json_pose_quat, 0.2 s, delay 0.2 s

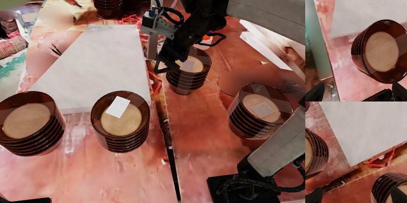R 333 -107 219, 24 46 -85, 92 -40 4, 94. L 189 396 201, 42 -39 -82, -24 -92 32, 94. Camera -88 -3 554, 61 -13 -78, -13 -99 7
{"right": {"position": [0.333, -0.107, 0.219], "rotation": [0.131, -0.802, -0.531, -0.238], "gripper": 0.094}, "left": {"position": [0.189, 0.396, 0.201], "rotation": [0.187, 0.950, -0.082, 0.236], "gripper": 0.094}}

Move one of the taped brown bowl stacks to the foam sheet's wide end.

{"right": {"position": [0.353, 0.008, 0.196], "rotation": [0.220, -0.618, -0.688, -0.309]}, "left": {"position": [0.162, 0.384, 0.158], "rotation": [0.300, 0.912, -0.105, 0.261]}}
